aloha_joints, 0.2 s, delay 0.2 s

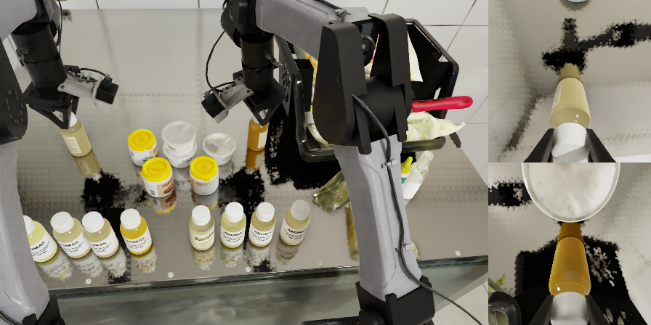R joints 19 132 121 -79 9 -91, 431 -104 91, 4 -13 -99, 94 35 -1, 29. L joints 6 129 117 -78 0 105, 435 282 94, -1 1 -100, -99 15 1, 30. Camera -98 16 580, 63 -12 -77, -11 -99 6
[0.110, 2.255, 2.043, -1.359, 0.006, 1.828, 0.32, 0.336, 2.299, 2.105, -1.373, 0.151, -1.597, 0.31]

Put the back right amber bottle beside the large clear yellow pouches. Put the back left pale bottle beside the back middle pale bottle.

[0.109, 2.251, 2.076, -1.396, 0.007, 1.707, 0.20, 0.337, 2.319, 2.166, -1.434, 0.151, -1.503, 0.19]
